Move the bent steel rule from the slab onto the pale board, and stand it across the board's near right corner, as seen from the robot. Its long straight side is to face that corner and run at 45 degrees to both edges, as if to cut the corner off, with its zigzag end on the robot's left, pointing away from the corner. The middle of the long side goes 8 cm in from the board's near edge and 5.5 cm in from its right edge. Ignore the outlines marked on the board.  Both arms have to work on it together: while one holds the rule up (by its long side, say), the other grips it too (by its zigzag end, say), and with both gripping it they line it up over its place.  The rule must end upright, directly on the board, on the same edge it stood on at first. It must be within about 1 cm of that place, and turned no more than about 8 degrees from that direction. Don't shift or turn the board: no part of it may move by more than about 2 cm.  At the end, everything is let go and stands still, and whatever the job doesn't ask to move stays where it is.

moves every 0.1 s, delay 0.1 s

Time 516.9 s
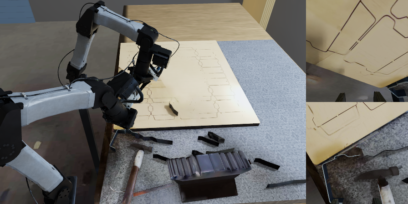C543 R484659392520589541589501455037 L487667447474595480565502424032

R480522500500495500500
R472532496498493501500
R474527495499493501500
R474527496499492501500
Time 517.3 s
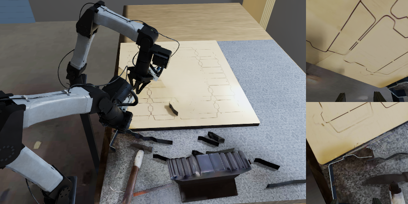C543 R478666394517589543592501461037 L487667447474595480565502424032

R473528498500491500500
R474527497499491500500
R479528496499493501500
R486525497499495500500
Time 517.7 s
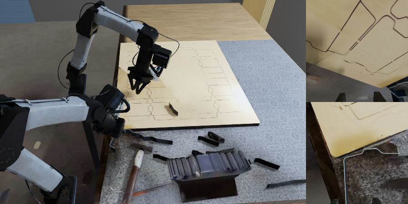C543 R471674395513589545595500470037 L487667447474595480565502424032

R488524496499496501500
R490522494498497502500
R493521493497498502500
R495519495497499502500
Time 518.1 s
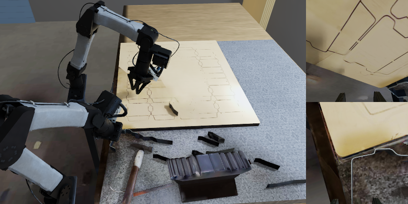C543 R469680396512588547597500474037 L487667447474595480565502424032

R495518495497499502500
R495517494497500502500
R495516494
R495516494
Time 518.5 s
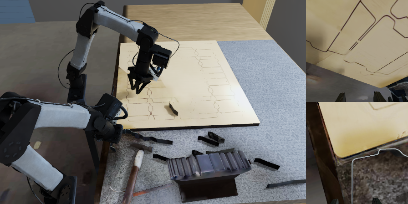C543 R468683396512588546597500475037 L487667447474595480565502424032

R496516493
R496514493
R496511493
R496509493
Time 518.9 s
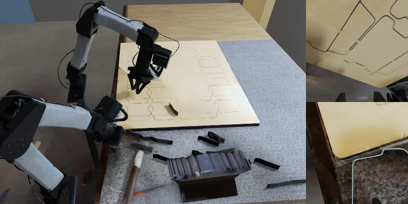C543 R468686397512588546597500475037 L487667447474595480565502424032

R496508493
R496508493
R497506495
R499503497
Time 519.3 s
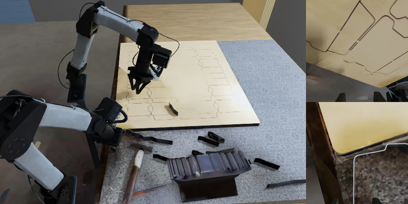C543 R467687395511589545597501475037 L487667447474595480565502424032

R499502498
hold
hold
hold
